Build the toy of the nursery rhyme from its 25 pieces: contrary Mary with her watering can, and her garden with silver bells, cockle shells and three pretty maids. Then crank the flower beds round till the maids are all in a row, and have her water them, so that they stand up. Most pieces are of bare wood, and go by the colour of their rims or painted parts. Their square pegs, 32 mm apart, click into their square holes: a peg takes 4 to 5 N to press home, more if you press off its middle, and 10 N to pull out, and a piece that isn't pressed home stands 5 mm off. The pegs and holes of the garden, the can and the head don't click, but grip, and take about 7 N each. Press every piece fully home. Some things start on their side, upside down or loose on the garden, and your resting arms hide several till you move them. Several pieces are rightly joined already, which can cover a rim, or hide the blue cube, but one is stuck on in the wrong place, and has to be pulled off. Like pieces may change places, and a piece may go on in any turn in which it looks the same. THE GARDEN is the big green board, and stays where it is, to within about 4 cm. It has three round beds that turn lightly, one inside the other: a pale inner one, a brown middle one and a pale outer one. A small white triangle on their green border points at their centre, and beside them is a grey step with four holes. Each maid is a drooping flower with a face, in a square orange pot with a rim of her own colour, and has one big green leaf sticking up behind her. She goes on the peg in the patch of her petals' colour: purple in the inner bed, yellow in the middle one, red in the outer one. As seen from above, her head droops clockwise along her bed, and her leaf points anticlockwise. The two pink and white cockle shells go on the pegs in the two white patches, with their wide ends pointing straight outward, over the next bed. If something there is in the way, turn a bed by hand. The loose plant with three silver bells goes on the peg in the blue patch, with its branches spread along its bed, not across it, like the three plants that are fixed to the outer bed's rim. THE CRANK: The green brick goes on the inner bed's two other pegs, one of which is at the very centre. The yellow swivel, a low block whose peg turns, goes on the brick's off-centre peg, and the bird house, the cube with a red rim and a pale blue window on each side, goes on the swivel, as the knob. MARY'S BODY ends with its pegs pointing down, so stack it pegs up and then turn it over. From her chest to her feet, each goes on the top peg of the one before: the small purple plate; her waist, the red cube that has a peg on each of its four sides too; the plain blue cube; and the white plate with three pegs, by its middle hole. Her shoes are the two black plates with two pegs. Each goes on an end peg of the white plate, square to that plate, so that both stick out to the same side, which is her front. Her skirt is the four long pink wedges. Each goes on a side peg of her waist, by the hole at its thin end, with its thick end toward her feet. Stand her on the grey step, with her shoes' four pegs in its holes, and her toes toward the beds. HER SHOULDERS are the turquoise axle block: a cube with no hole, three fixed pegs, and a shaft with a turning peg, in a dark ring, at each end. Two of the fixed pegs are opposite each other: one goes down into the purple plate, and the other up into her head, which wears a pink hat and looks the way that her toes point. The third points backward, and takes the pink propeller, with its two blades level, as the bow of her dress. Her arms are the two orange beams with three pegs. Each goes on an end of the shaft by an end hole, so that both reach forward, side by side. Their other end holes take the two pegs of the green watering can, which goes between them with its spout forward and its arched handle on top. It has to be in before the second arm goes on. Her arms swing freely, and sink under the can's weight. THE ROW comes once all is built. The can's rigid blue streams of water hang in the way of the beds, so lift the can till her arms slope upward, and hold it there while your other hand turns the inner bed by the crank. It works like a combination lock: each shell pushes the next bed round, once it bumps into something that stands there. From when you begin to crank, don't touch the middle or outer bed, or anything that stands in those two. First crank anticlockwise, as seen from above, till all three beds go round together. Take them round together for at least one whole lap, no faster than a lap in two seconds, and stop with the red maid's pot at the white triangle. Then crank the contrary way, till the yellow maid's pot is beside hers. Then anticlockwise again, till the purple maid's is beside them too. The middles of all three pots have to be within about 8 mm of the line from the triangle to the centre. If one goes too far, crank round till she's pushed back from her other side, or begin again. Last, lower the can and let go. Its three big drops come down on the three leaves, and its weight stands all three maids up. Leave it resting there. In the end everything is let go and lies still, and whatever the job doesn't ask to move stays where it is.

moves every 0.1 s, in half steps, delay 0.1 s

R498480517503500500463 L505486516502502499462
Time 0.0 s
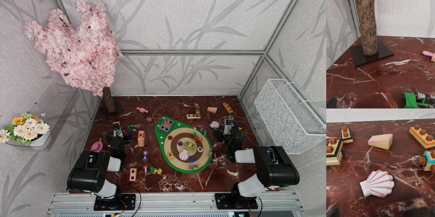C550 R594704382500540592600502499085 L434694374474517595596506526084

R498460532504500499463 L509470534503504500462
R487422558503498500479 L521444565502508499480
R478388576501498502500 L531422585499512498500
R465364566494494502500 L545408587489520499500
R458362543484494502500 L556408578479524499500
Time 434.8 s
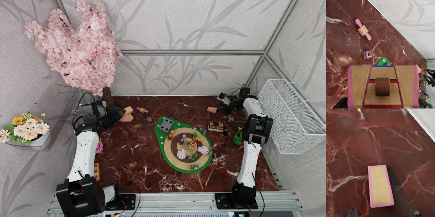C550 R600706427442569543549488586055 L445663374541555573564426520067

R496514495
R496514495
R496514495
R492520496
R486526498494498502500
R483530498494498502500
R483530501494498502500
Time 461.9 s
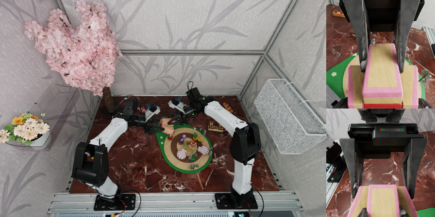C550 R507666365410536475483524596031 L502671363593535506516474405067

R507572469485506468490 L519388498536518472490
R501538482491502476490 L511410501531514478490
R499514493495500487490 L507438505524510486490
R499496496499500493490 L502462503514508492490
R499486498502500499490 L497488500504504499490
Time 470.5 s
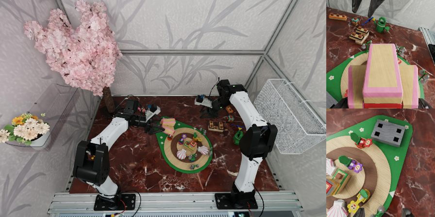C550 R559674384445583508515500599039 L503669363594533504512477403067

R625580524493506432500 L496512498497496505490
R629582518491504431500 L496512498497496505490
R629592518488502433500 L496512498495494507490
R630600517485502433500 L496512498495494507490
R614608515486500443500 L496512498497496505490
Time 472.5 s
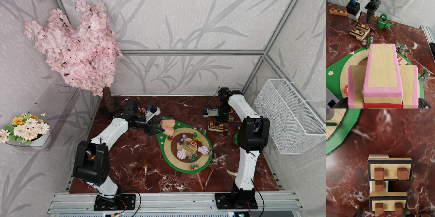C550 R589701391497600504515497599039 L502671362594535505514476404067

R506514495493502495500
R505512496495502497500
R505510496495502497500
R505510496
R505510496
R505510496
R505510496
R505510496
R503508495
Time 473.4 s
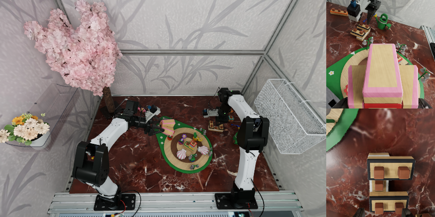C550 R590703391498600502515498599039 L502671362593535505514476404067

R503502498
hold
hold
hold
hold
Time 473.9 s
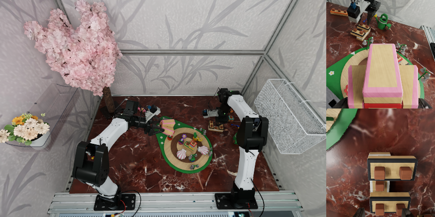C550 R590703391499600501515499599039 L502671362593535505514476404067

hold
R500516497
R502534496
R502550496
R502558496
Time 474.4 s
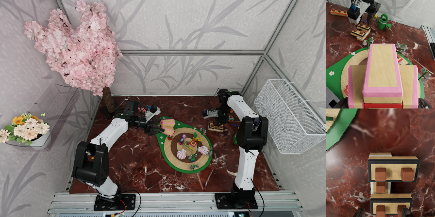C550 R590706389499600500516501599039 L502671362593535505514476404067

R502550503
R502546509
R502538509
R502534506
R502524503
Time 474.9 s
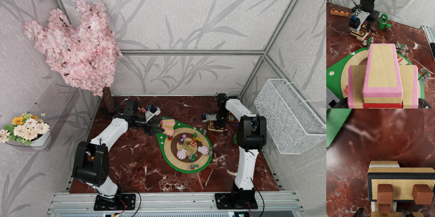C550 R590714390499600501516500599039 L502671362593535505514476404067

R502516503
R503512500
R502512499
R503510498
R502510496
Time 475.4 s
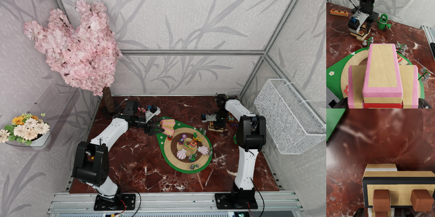C550 R590714390499600502516499599039 L502671362593535505514476404067

R502512496
R502512496
R502512496
R502512496
R502510496
R502510496
R503508498
R503508498
R502506496
R500508497
R500506497
R500506497
R500508497
R500508497
R500508497
R500506497
R500506497
R500506497
R500506497
R503508495
R507508492
R506504495500500500461
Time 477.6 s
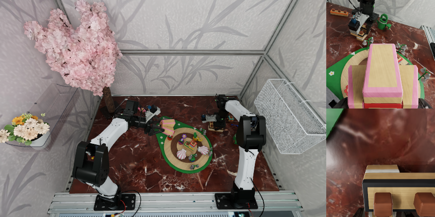C550 R591716390499600501516499599029 L502671362593535505514476404067

R504500499501500502461
R502498496498500501481
R502498496498500501488
R501498494498500501488
R502498496498500501488
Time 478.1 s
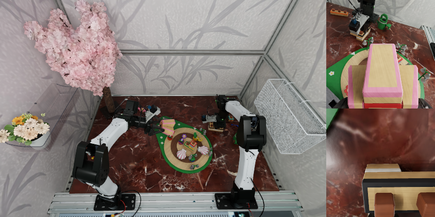C550 R591716390499600501516499599013 L502671362593535505514476404067

R499498496
R499498496
R499498496
R499498496
R499498496
R499498496
R499498496
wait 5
R496472501502498503490 L503502500493496498490
R492446503504498505490 L507504502486494495490
R473408508519494518490 L512506503476488489490
R455374517536490530490 L517506502466486483490
R436358522553484542490 L520502500461484480490
R423358522565478551490 L523492500459484476490
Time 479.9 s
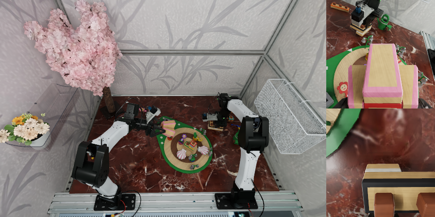C550 R587706389488599508515494599013 L504675362594532507520460411067

R415376521572470553490 L522482496459488474490
R410390522575466553490 L521476491459490471490
R409394520579460552490 L518472484458492469490
R409386520584458551490 L518472478458494469490
R411378509588454548490 L516468472458498469490
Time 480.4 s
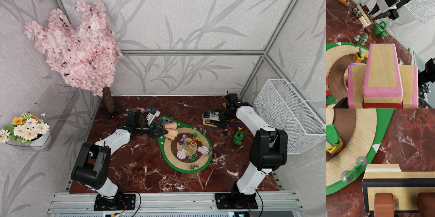C550 R572691383453581535504463593013 L507677358598521508520430432067

R412372498593452547490 L515466470459500471490
R416374480595448543490 L510464464459502474490
R417376466595446540490 L506464459459504474490
R419380449594444536490 L504464453459506476490
R421384435597442533490 L503466449459506476490
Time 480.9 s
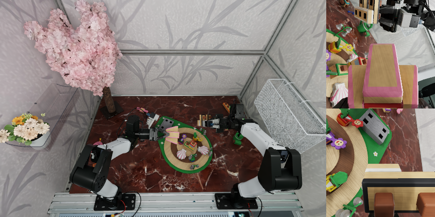C550 R561681375428553546497432574013 L509676350599510504510411455067

R423392418597440530490 L501466443460508478490
R423400402598438527490 L499466440461510480490
R426412390599438522490 L497466444466512483490
R429420378600438521490 L496466450473510485490
R431434376596440519490 L496470462481508489490
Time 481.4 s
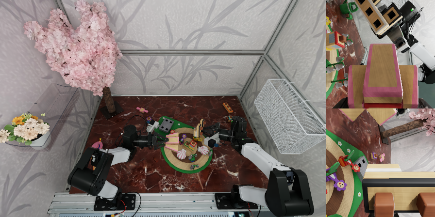C550 R548674355408522534492407537013 L508673339600500496499402481067

R435444378592444517490 L497476474487504490490
R434450399582452514490 L498482494495500494490
R433454418575462512490 L501488507499496496490
R440454450561476510490 L500494513500494497490
R450458475547486509490 L500496513500494497490
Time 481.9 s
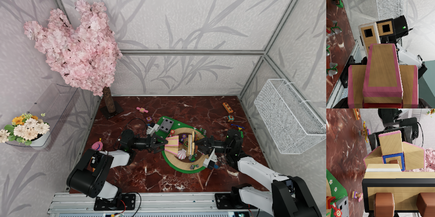C550 R535673334401507508493400501013 L508671335600497493496401488067

R472460499533498507490 L500496513503494498490
R485462507526502507490 L500498513503494498490
R493460511523504507490 L500498513503494498490
R495460509522502508490 L500498513502494499490
R493462508521502507490 L500500513
